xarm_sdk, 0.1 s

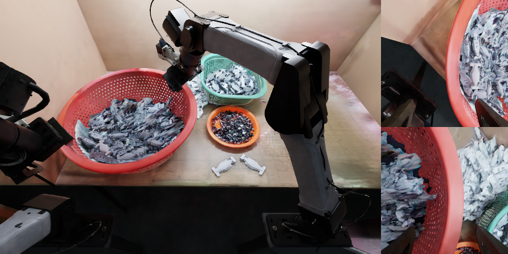R 427 32 166, 39 25 -89, 74 -66 14, 78. L 128 312 196, 32 9 -94, 72 -67 18, 78. Camera -80 -4 568, 61 0 -79, 0 -100 0
right.set_servo_cartesian([426.9, 32.2, 165.5, 171.3, -26.1, 51.8])
right.set_gripper_position(718)
left.set_servo_cartesian([127.9, 312.4, 195.9, 169.2, -16.1, 50.5])
left.set_gripper_position(722)

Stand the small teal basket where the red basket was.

right.set_servo_cartesian([414.5, -2.7, 219.8, 165.6, -29.0, 59.9])
right.set_gripper_position(725)
left.set_servo_cartesian([126.7, 313.8, 235.6, 167.2, -16.8, 55.4])
left.set_gripper_position(724)
